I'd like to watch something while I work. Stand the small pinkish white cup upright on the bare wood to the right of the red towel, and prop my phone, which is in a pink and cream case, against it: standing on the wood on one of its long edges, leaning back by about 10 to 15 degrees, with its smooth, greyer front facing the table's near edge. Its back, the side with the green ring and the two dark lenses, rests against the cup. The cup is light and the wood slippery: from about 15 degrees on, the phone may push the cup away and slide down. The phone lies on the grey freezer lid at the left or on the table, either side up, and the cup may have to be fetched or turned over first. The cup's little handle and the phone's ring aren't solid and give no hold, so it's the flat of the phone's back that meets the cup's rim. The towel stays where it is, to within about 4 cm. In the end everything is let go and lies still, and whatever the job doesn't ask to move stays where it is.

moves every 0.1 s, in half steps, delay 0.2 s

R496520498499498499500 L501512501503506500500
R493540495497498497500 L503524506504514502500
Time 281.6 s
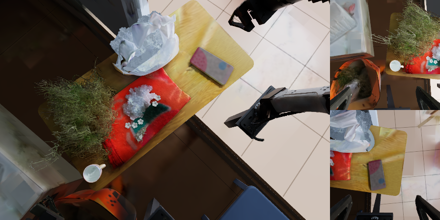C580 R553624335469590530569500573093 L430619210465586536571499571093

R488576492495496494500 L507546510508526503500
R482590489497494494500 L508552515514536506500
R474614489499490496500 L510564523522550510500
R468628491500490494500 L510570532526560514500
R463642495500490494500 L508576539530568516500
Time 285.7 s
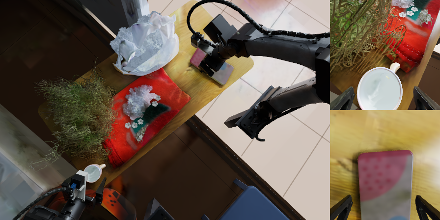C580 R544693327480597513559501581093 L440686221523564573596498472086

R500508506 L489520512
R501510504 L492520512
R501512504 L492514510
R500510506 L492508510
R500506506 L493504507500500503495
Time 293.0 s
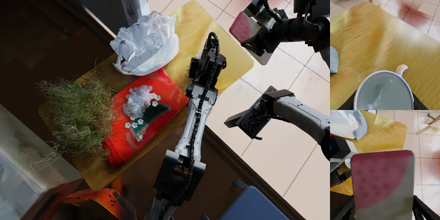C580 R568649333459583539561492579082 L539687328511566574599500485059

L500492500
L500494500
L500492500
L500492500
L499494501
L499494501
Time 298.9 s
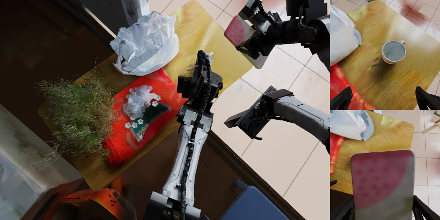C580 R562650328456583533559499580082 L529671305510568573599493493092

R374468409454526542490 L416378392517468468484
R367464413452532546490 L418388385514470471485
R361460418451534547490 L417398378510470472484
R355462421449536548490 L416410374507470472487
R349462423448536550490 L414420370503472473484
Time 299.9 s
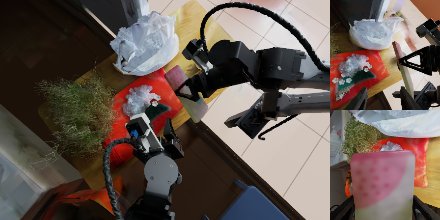C580 R516648289429571497558560555082 L498630262501552585590462522049

R386430460465526551490 L483496451494496487500
R405430470472522547490 L494498470496500490500
R436434485483518537490 L502496485499502493500
R458438498490514531490 L503490489
R471444504494510527490 L502486490504500496500
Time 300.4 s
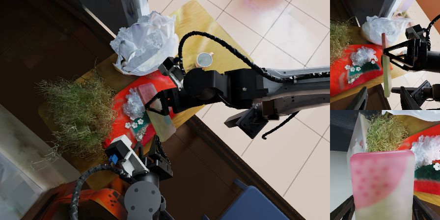C580 R494647276417555492551580531082 L491628250499556583584456531048

R477450507499508523490 L502486493504500496500
R480454505499506520490 L500484494506500497500
R481458503500504518490 L500486494
R484462501501504516490 L500490497
R487468501501502513490 L500496500
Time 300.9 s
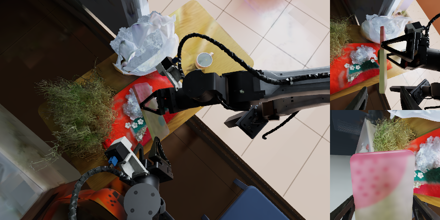C580 R491644275413549494546585525082 L492627249500556583584455530048

R492476500500500508490
R494482500500500506490
R497486500
R497488500
R499490501
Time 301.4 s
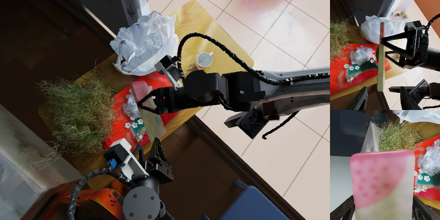C580 R489641275411545495542587525082 L492626248500555583584454530048

R500494500
hold
hold
hold
hold
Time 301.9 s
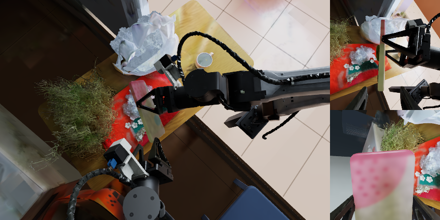C580 R489639275410543495541588525082 L492626248500555583584454530048

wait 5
L497508511503502500500
L496516520
L496528531504504502500
L500538533503506503500
L500536530503508503500
L503526527503506503500
L503518524503506503500
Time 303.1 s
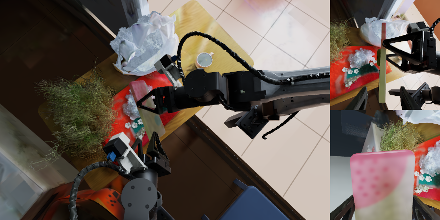C580 R489639275410544495541587525082 L490629253500553584584454529048

L505518520501506501500
L503520516
L502524514
L502524514
L504524513
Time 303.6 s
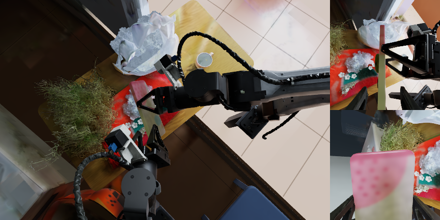C580 R489640275410544495541587525082 L490631257500551586584453528048

L504522507
L503518503
L501518499
L503518497
L503520497
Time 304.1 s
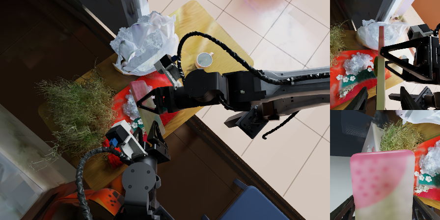C580 R489640275410544495541587525082 L490632259500551586584453527048

L503520497
L503516497
L501508499
hold
hold
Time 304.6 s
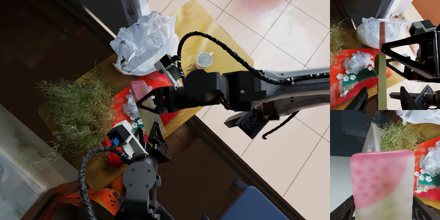C580 R489639275410544495541588525082 L491634259501552585585454527048

hold
L499502499500500500460
L499502499500500500460
L500500500500500500471
L500498500500500500489
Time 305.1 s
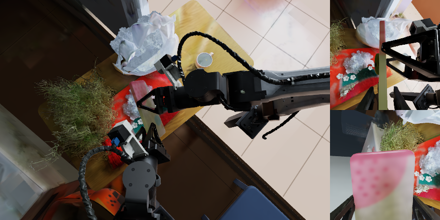C580 R489639275410544496541588525082 L491634259502552585585454527020

L500498500501500501490
L500500500500500503490
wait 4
R500502500500500500514
R500502500500500500512
R500502500500500500509
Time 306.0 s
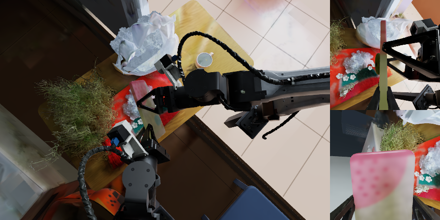C580 R489639275410544496541588525083 L490634259502552585585454527010

R500508500 L499494501
R500506500 L499494501
R500506500 L499494501
R508502500 L499494501
R520498501 L499494501
R537492505 L499494501
R553486508502500496500 L499494501
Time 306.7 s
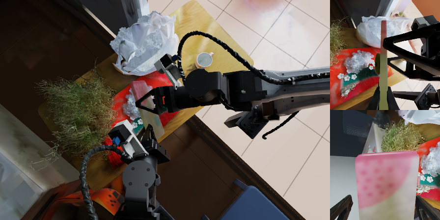C580 R489638275410543495540588525093 L490635259502553585586455526010

R577496522508500488500 L511500509503506500490
R592524536511500474500 L522500521504514502490
R607550559519500458500 L542506537504526507490
R617564570524498446500 L561508553506540513490
R626568583530496438500 L583508568510554518490
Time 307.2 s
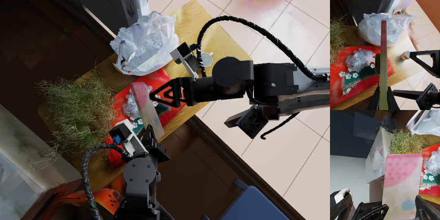C580 R499627279407537497535590527093 L491638259501556583586457528010

R632562586533492435500 L595498581515564519490
R639562588533490432500 L604488592519570521490
R643564581532486431500 L610482595523574520490
R645564577529484431500 L611482593523576520490
R644562572526482431500 L612486591522578521490
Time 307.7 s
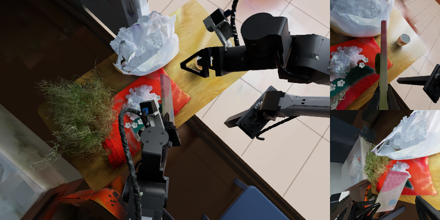C580 R519627299417555512555574538093 L502649269516564575594467508010

R641558569525480432500 L613492589520578519490
R637556568522480432500 L613496584517578519490
R634552568522480435500 L614504575513578520490
R630546566522478437500 L611514566509578522490
R616540560518480443500 L601524555505574517490
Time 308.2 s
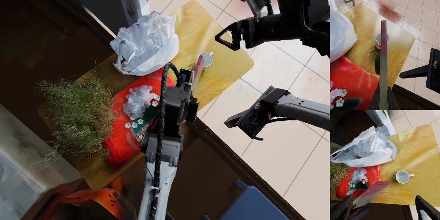C580 R547631324443576532578538549093 L522655290539566564591481463010

R603536555514480447500 L591534544499570514490
R579532539508482455500 L572546526494558505490
R565530530505486463500 L560552516489550499490
R541528509498488474500 L541554498485538492490
R523526498492492483500 L530548492484528485490
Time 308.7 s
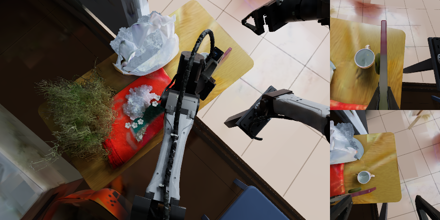C580 R567633339463582544582507557093 L538664305552571548574492433010

R512524492489494488500 L522532486485520484490
R509524492488498492500 L520518487488516481490
R508524490488498492500 L516500494494512484490
R508524490486500494500 L513486496498510486490
R509522489487500495500 L511480498501510486490
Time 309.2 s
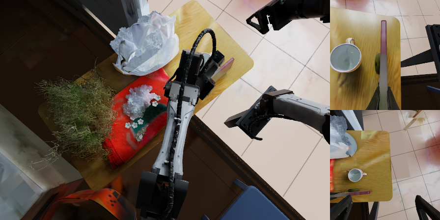C580 R570633341466583545580500560093 L541675305557574535566484427010

R506516489490500495500 L513480496501510486490
R505510490494500497500 L513482496501510489490
R502506493 L511482498501510489490
R500504497 L510484496502508490490
L509492495499506493490
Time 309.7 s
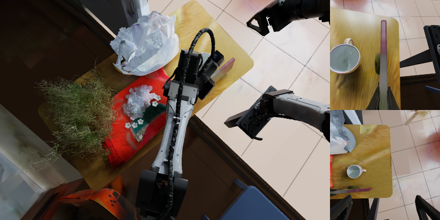C580 R571636340469586541580500560093 L542675305559573534565482426010

L505500493499504496490
L503502494
L502502496
L500504497
L499504499
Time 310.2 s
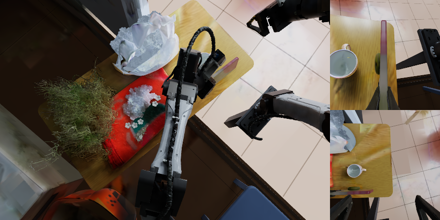C580 R571636339469586541580500560093 L543673304563570533562480424010

L499504499
L499504499
L499504499
hold
hold
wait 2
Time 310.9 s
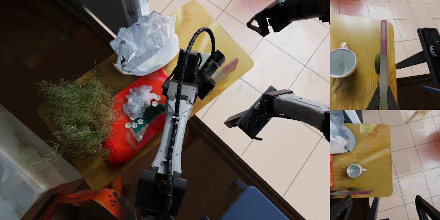C580 R571636339469586540580500560093 L543674304563570532562479424010

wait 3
L492500510
L488502516
L479502530500498500490
L474504540
L470508541
L472510531496500498490
L484508515
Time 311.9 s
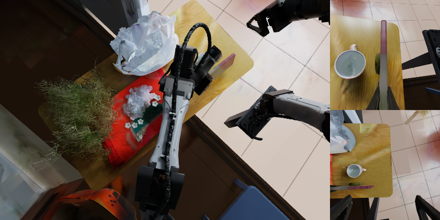C580 R571636340469586541580500560093 L540674309563570534563481425010

L491508505494502497490
L497506503494504497490
L498504507497504497490
L494502511
L494502505
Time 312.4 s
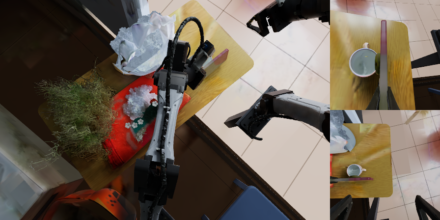C580 R571636340469586541580500560093 L536676313562571535564480426010

L496502501
L497504500
L499504499
L499508501
L499510501
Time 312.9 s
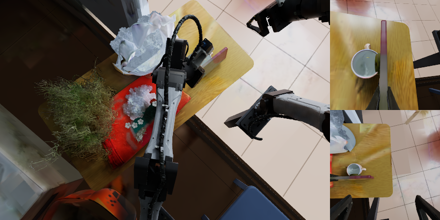C580 R571636340469586541580500560093 L535676315562570535564480426010

L499512501
L497512503
L498512504
L498514504
L497514506
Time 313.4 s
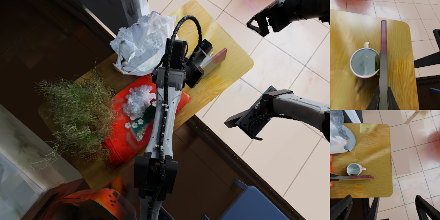C580 R571636340469586541580500560093 L535677315562571534564480426010

L497512506
L500508506
L500504506
L500504506
L500504506
